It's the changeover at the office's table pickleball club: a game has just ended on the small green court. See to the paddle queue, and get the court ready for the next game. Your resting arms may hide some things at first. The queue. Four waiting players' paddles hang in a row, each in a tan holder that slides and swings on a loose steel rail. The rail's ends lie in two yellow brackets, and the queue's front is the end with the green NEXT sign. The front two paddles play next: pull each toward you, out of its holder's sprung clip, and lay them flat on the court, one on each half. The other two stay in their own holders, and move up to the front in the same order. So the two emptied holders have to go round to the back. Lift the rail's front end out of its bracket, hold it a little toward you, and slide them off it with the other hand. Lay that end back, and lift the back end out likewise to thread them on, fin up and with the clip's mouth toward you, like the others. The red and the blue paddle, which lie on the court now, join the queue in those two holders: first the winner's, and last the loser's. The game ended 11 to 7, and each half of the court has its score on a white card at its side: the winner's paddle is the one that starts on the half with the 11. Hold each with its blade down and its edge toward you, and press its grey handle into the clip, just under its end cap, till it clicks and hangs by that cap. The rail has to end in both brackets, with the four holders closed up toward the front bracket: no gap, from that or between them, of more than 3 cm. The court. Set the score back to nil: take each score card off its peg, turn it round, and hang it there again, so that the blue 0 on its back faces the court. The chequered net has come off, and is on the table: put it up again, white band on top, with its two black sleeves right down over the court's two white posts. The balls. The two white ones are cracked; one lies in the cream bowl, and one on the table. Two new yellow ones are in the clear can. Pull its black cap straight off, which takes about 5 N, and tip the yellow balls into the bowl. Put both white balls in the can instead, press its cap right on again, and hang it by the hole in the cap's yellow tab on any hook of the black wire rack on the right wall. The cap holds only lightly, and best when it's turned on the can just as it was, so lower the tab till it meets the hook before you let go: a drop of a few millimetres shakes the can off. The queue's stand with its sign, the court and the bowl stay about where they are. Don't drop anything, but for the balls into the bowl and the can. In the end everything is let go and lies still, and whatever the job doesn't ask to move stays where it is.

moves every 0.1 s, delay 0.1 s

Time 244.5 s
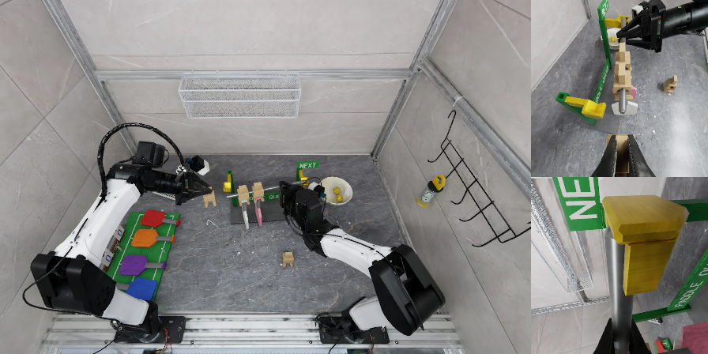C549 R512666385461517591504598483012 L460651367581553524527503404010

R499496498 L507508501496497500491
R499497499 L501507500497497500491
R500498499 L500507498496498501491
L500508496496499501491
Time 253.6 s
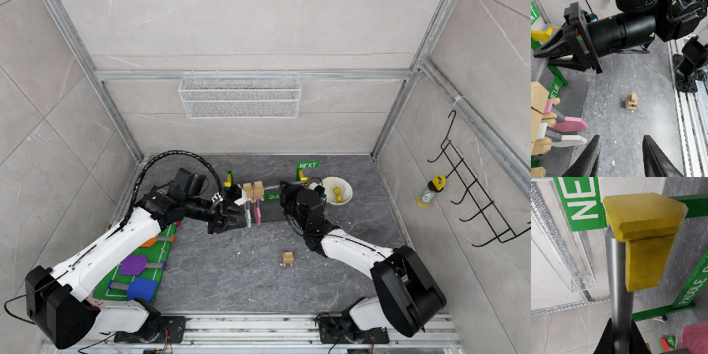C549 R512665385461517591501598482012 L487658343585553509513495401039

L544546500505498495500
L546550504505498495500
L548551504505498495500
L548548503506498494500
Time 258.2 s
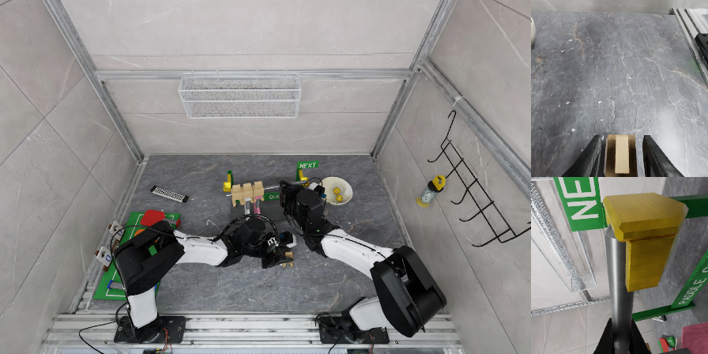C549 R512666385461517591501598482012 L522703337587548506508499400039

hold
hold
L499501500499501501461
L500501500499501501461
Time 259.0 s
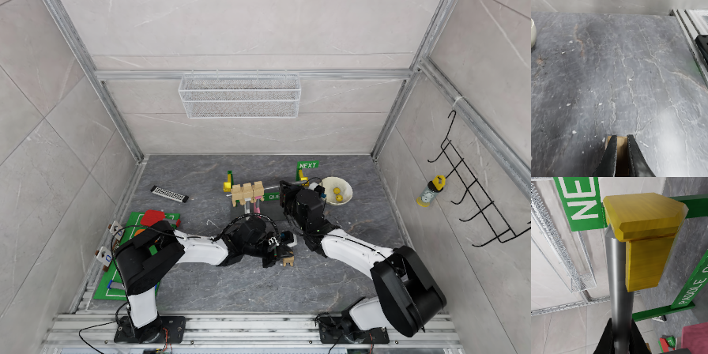C549 R512666385461517591501598482012 L523702337588548506508499400010

L483486501
L468470503499499501491
L450458504500497501491
L439452507501496500491
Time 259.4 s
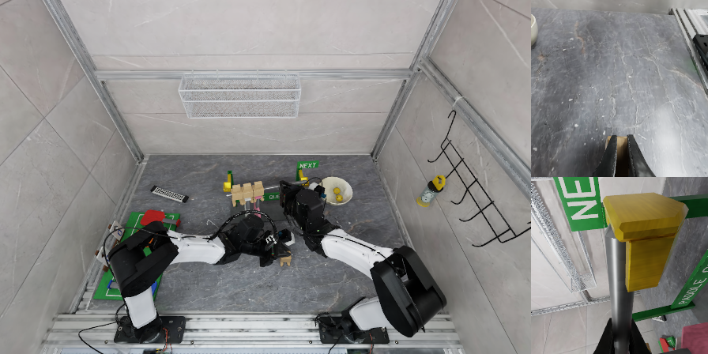C549 R512666385461517591501598482012 L519699338587549507509498400010

L436459506500497502491
L436470504499498504491
L436477503497499505491
L437477502497500505491
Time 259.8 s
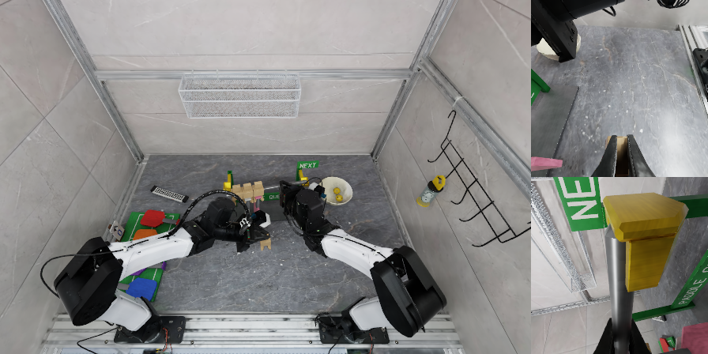C549 R512666385461517591501598482012 L500681344587547515517501401010

L439475505497500505491
L442469508498501503491
L445464512499501502491
L446464512498502501491
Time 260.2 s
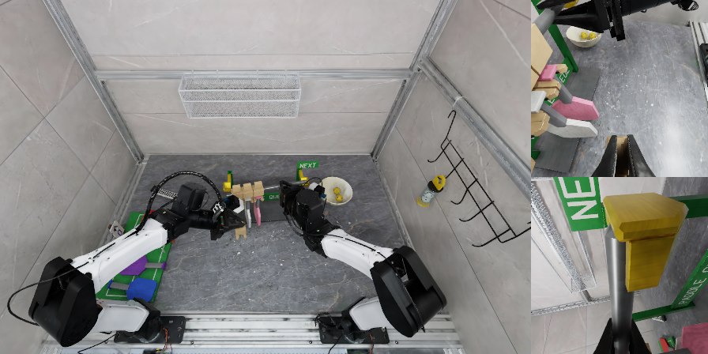C549 R512666385461517591501598482012 L480673352584551520524500403010

L448466512498502501491
L449468512497503501491
L450473512495503501491
L451474511494503501491
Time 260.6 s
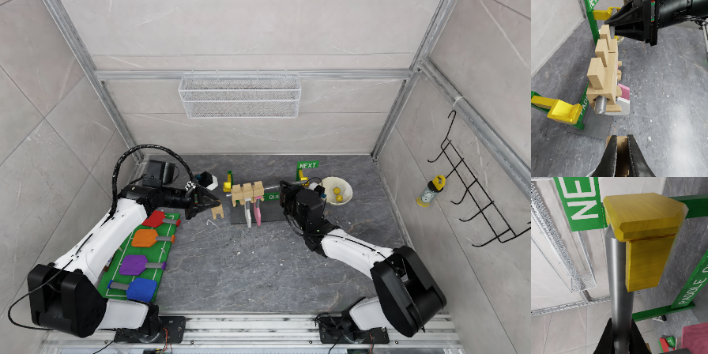C549 R512666385461517591501598482012 L462659363582551527529503404010

L469484499495504500491
L488494488495505498491
L510502482494506497491
L522502488495505497491
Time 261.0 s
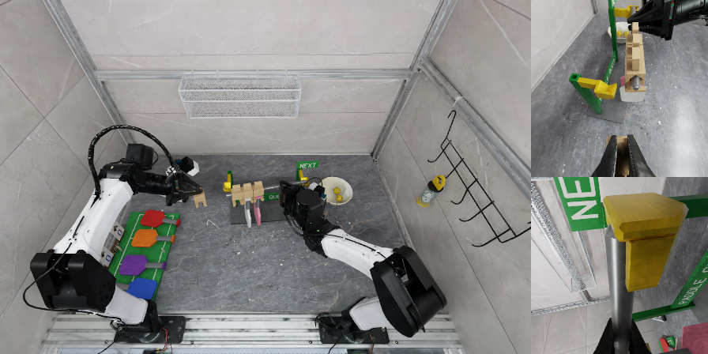C549 R512666385461517591501598482012 L450654369580554528531504405010

L529501494496504497491
L530502499497502497491
L528503504497500498491
L526506507497498499491
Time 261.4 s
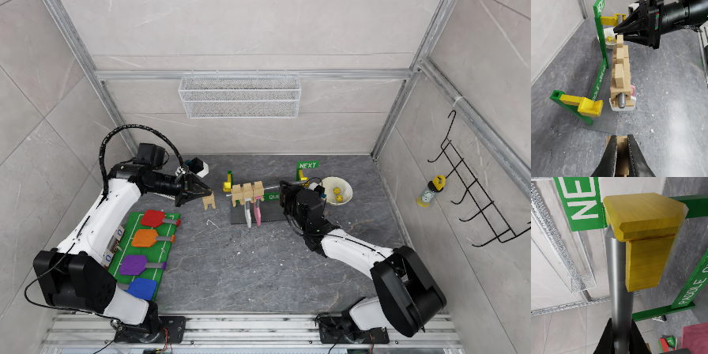C549 R512666385461517591501598482012 L459653366582552522525501403010

L517507506497498500491
L508507504498498500491
L501506502498498500491
L500506500
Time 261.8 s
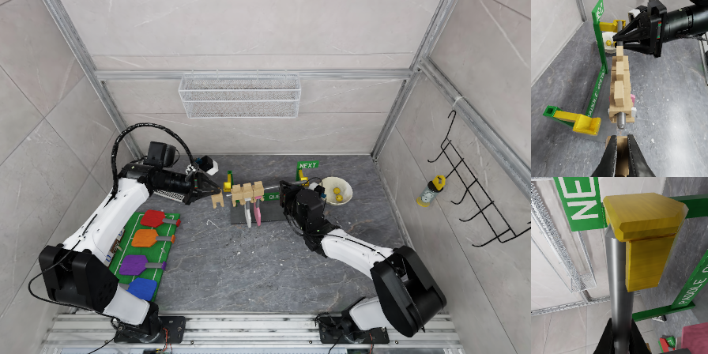C549 R512666385461517591501598482012 L465653368583552522525500403010

L500507499
L500507499
L500506498
L500504499
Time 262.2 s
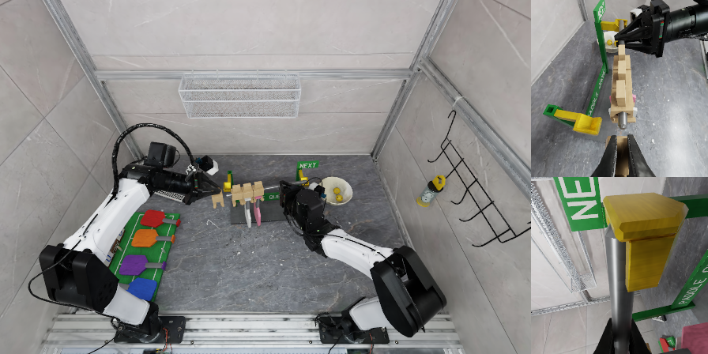C549 R512666385461517591501598482012 L465654368582552522526500403010

L500502499
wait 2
L503500500
L505500501
L507500501
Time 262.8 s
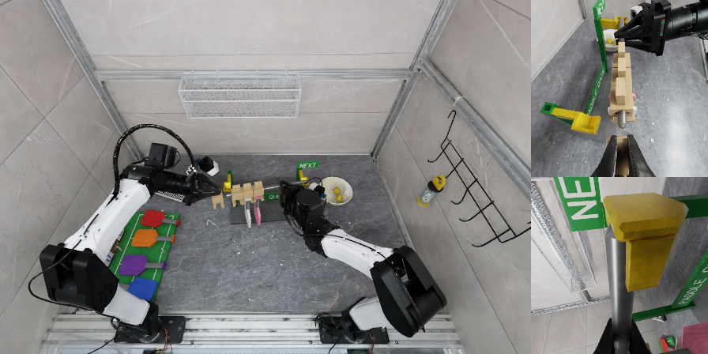C549 R512666385461517591501598482012 L465655368582552522526499404010

L508500502
L508500503
L508501504
L509501505
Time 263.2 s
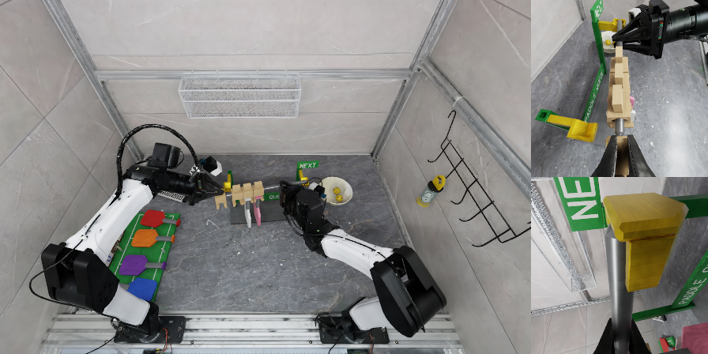C549 R512666385461517591501598482012 L467655368582552521526499403010

L509499505
L508499504
L509499503
L510499504
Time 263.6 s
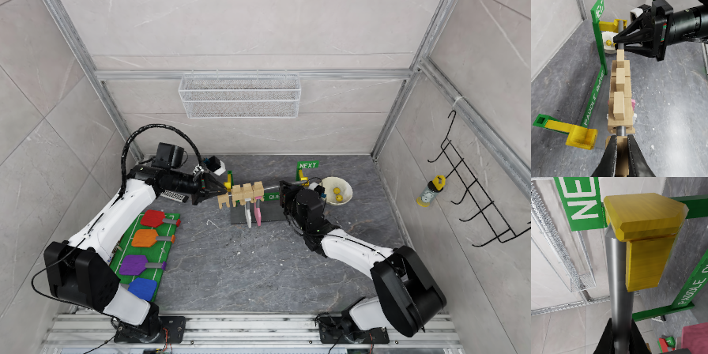C549 R512666385461517590502598482012 L469655369582553522526499404010

L508499503
L509498503
L509498503
L509498503
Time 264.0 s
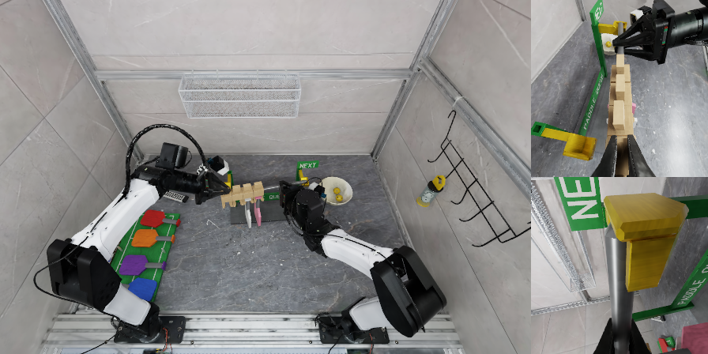C549 R512666385461517590502598482012 L472655370582552522526499403010

L509498504
L510498504
L510497504
L511497504
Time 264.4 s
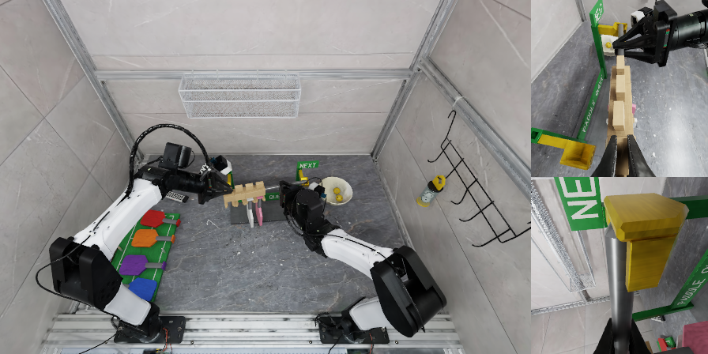C549 R512666385461517590502598483012 L474656370582552522526499404010

L511497504
L510497504
L511497504
L511498504
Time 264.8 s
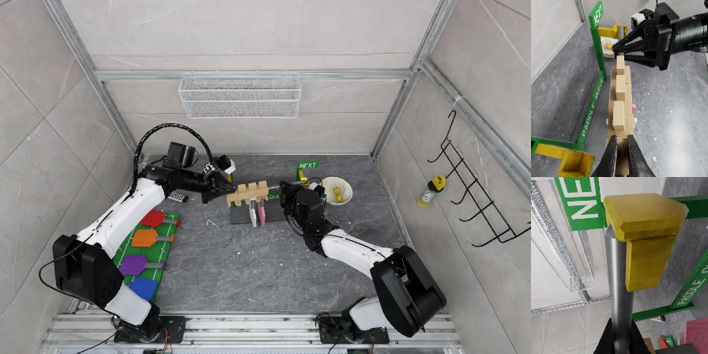C549 R512666385461517590502598482012 L476656371582552522526499404010

L510498504
L511498504
L500500500
L500500500
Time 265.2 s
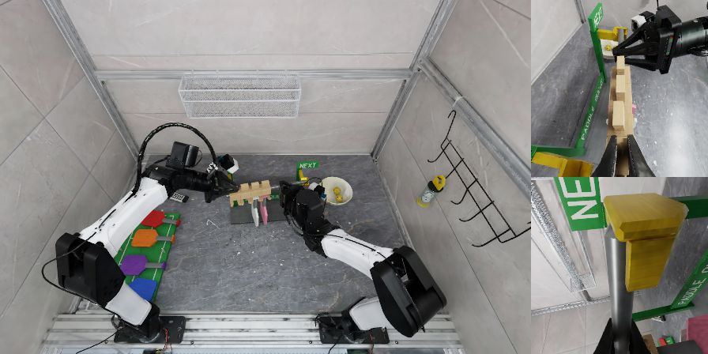C549 R512666385461517590502598482012 L478656371582552522527499404010

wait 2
L503500501
L507499502
L511499503500500500491
L515498504
L513498504
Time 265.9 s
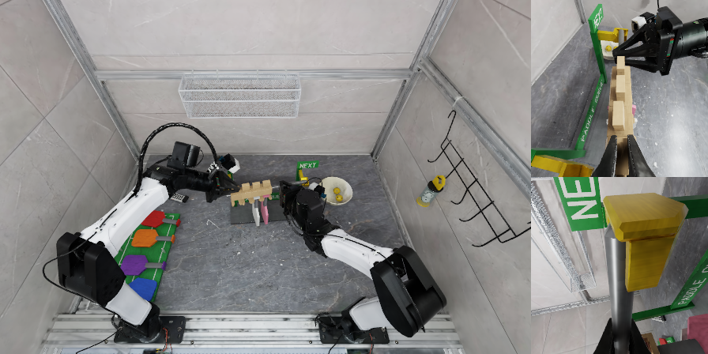C549 R512666385461517591501598482012 L480656372582552522527499404010

L509499503
L505499502
L504500502
L504499501
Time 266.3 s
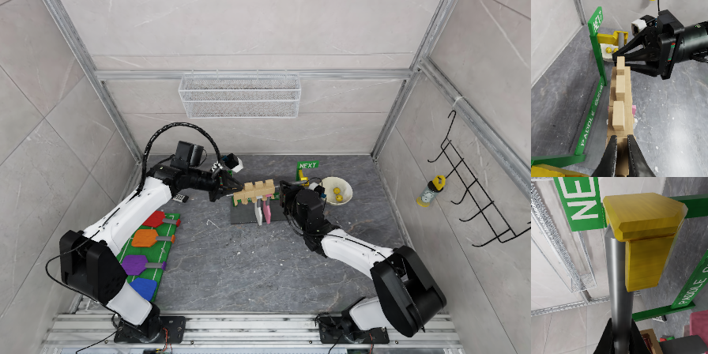C549 R512666385461517591501598482012 L481655372582552522527499404010

L504499501
L503499501
hold
hold
hold
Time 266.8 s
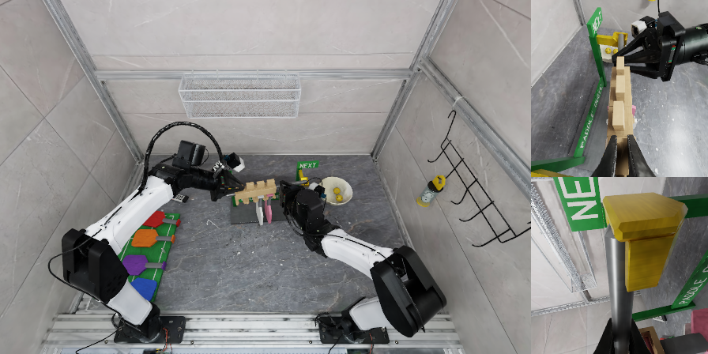C549 R512665385461517591501598482012 L483655373583552522526499404010

hold
R499500503500504500490 L498498507499503501491
R498499505500507502490 L496497515499507502491
R499500508500511502490 L495497521500511502491
R500501510499513501490 L493499521501514501491
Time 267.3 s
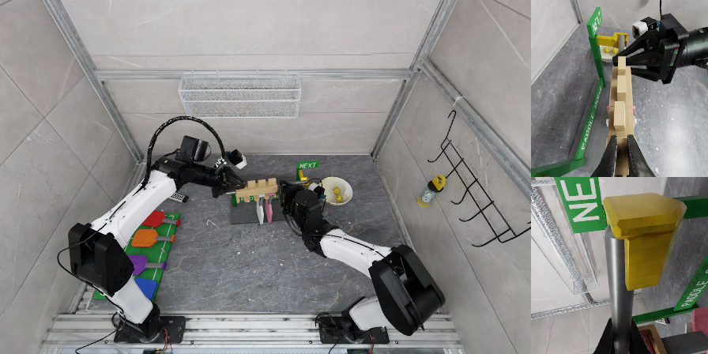C549 R512665386464515592498599483012 L484655375582554518523497403010

R501502509499512500490 L491501519502513500491
R502502509499511499490 L492503517503512499491
R502503506499507497490 L494505510503508498491
R503504504499505496490 L495507505503505497491
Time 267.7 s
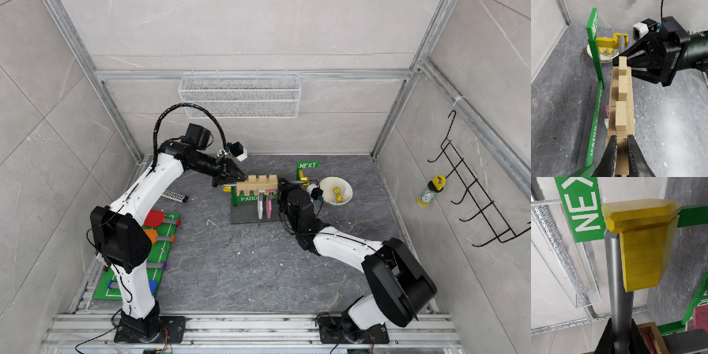C549 R512665388475515596496599484012 L484655381584554507511496401010

R502505502499503495490 L495509502503503496491
R502506502499503493490 L496512501503501495491
R502506502499503492490 L495512501503500495491
R502505502499502493490 L496509500504499496491
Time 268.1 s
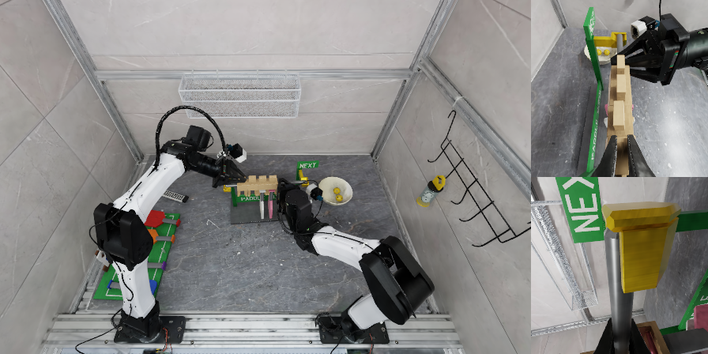C549 R512666389477515596500599484012 L484657382585552505508496400010

R502503502499502496490 L496504500503499497491
R502503501499502497490 L495503501
R502503502499502497532 L495503501501499499517
R502503502499502497532 L495503501501499499517
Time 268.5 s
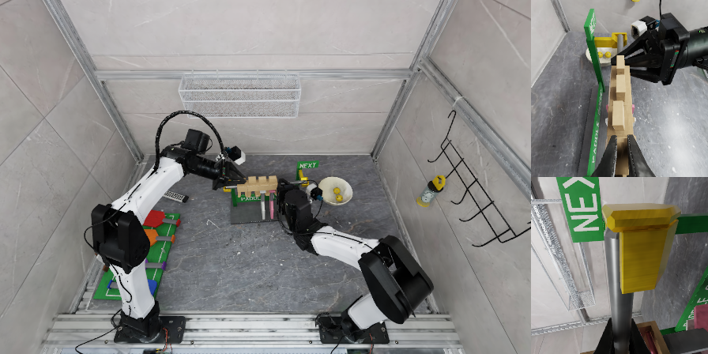C549 R512667389478516596501599484015 L483659382587549507509498400011

R501504501499502495525 L495503501501499499514
R500516499495500490500 L495501501
R500516499495499490500 L496498500
R500516499495499490500 L496495500
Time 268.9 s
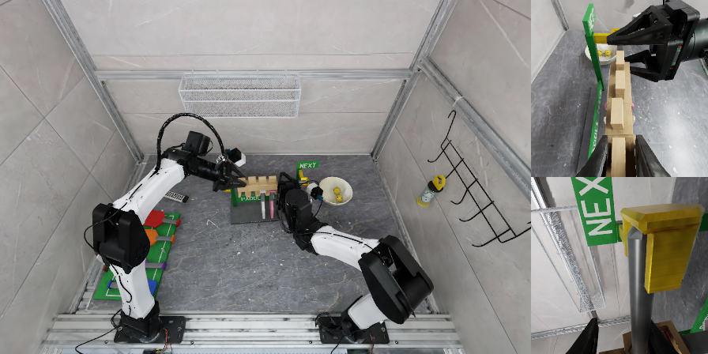C549 R513663389480511597496599488043 L483661382587550507509498400025

R500516499495499491500 L497494500
R503513481495499493500 L487489497501500504500
R506510462495499494500 L477484496500500508500
R510505446496499496500 L467482495500500513483
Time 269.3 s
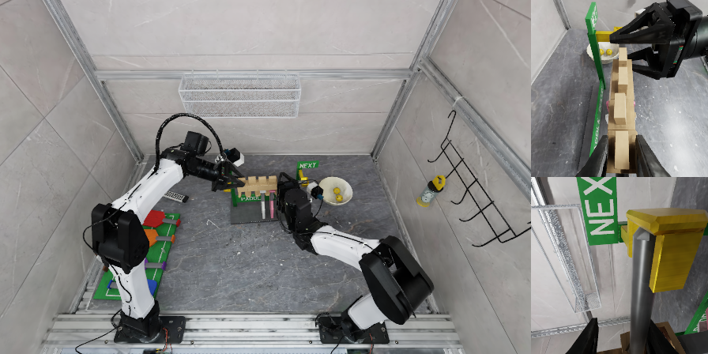C549 R513664388480513597501599487043 L481660382586550508510499400025

R514503440496500497500 L462487494499501517482
R513511461495501497500 L472502492496501515491
R509521480494502496500 L484515491493502511500
R506529495492502495500 L494523492491502508500
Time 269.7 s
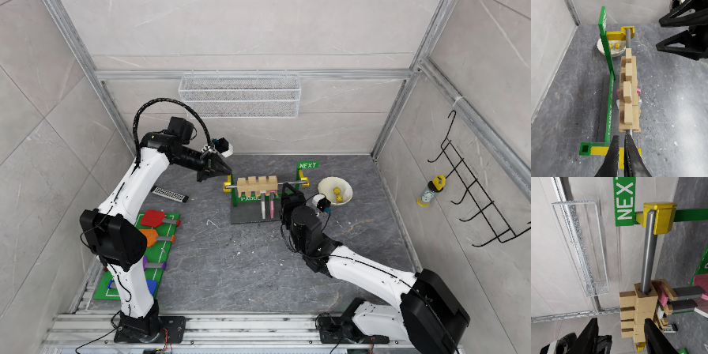C549 R514656372478509597500600491043 L472650383581557513511507401006

R504531497492501495500 L498520496492502505500
R502528497493500496500 L499516498494501504500
R501526497493499497500 L500512499495501503500
R501522497494499497500 L500509500497501502500
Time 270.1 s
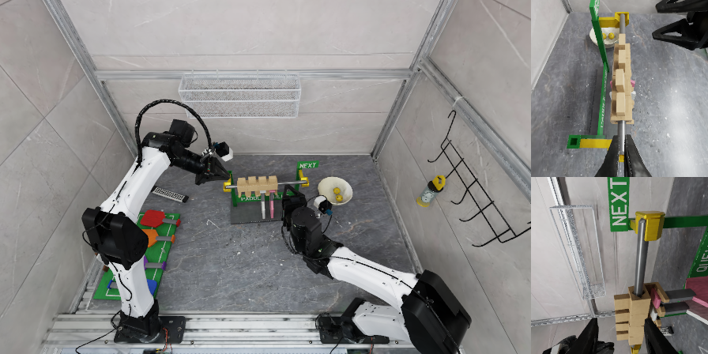C549 R516659371480512597502599488043 L471654381578562509510501400006

R500513498496499499500 L501504500
R499505499
R498502500
hold
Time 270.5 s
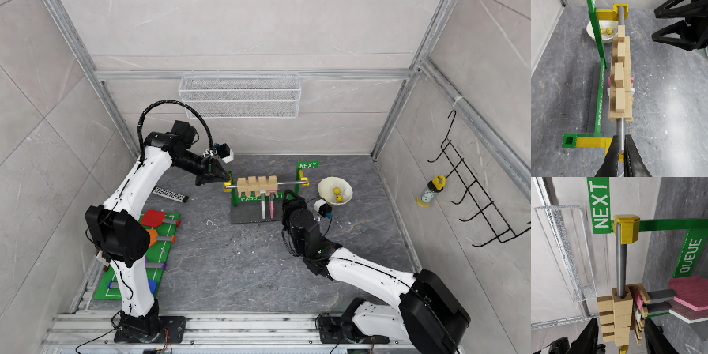C549 R516664371481517597504599484043 L471656381577563507509499400006

hold
hold
hold
hold
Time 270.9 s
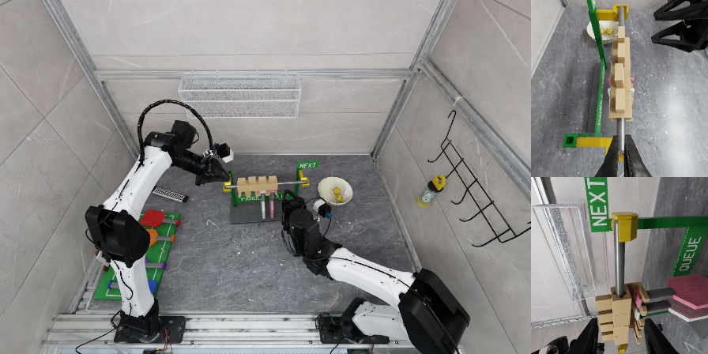C549 R516664371480517596504599483043 L471656381577563507509500400006

hold
L505507501
L510513502
L515516503499500499500
L519516501
L523510502
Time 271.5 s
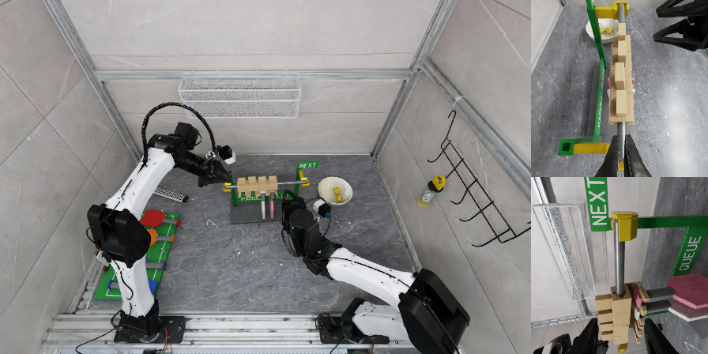C549 R516664371479517596504599483043 L473658381578563506508500400006

L525508503
L530506504
L535506505
L540503506
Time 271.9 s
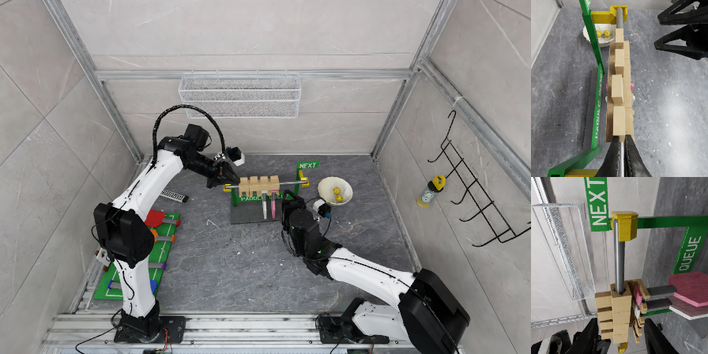C549 R516664371479517596504599483043 L480660381577563506508499400006

L542499506
L535496506
L527495506502498498500
L517495506502498498500
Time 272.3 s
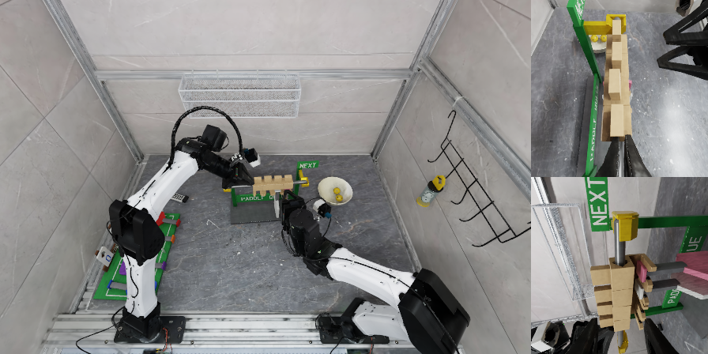C549 R516664371479517596504599484043 L491662382577564504507497400006

L511495506502498498500
L507495505502498498500
L507495504502499498500
L507495504503499498500
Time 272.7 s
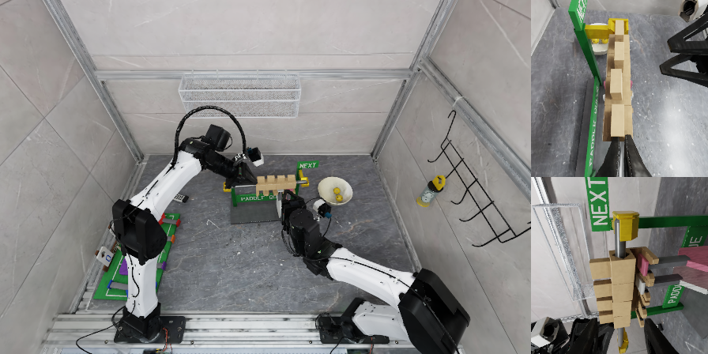C549 R516664371479517596504599484043 L493662382577564505509496400006

L507495504503500498500
L506496503503500498500
L504497502
L503498501
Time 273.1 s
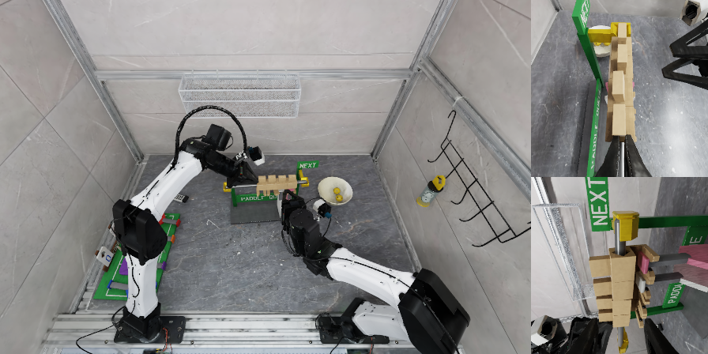C549 R516664371479517596504599484043 L494661383577563506509498400006

L501499500
L501499500
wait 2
R488505492504491489500 L486486495498498501500
R475510483507481478500 L471472490496496501500
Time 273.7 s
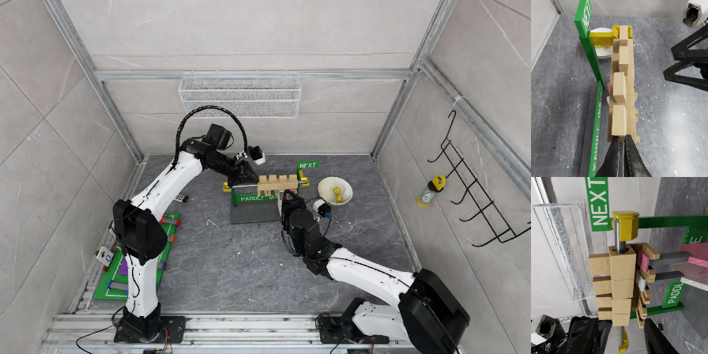C549 R516664371479517596504599484043 L494661383578562507510499400006

R464514476511473470500 L455474475486488504513
R457511474515468467500 L442482460477480507513
R456507474519467467494 L434492447470473509518
R454506473522466467494 L433500441467469510512
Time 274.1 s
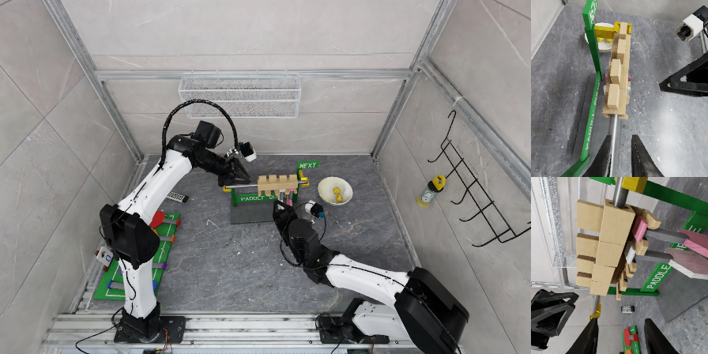C549 R507671364461518590534594496042 L485655378576565508520489403021

R453505472526465469494 L434509445466466511518
R453505471528465470500 L434516448465464512512
R454504470532465473500 L433522452465462512507
R454501469534465475500 L432525452465460512500
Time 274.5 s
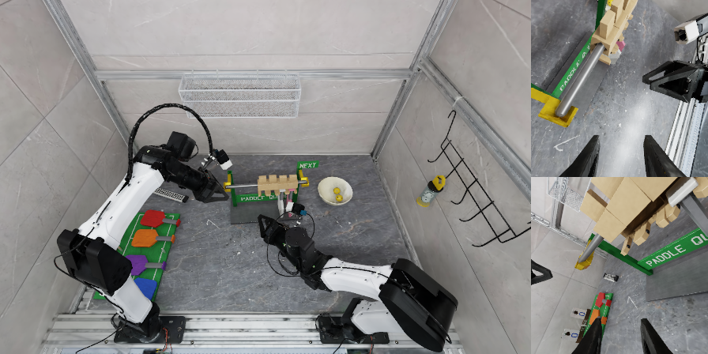C549 R495678356439519577559576528037 L467656364568573511550466420041

R454500468537466478495 L431528453466459512500
R454498468539466481495 L432529453467458512500
R466493476530475488500 L432532454468457512500
R480487484520484495500 L433533454469456511500
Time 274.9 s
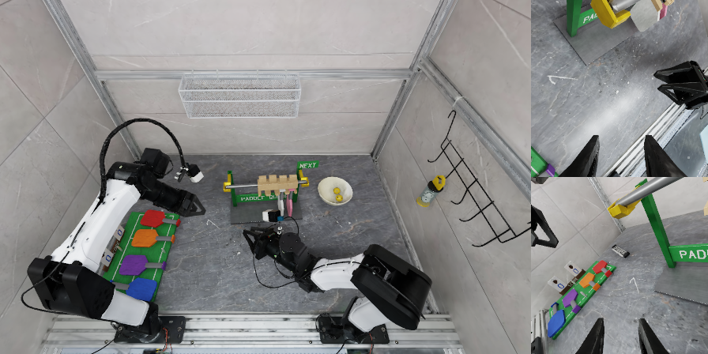C549 R483684348421518559560546565032 L448663354556582515578454458042

R489480491513491501500 L433533453470456511500
R493482494508494503500 L435533452471456511500
R494485496505496504500 L436533451473455510500
R495487497503497504500 L437533449474455510500
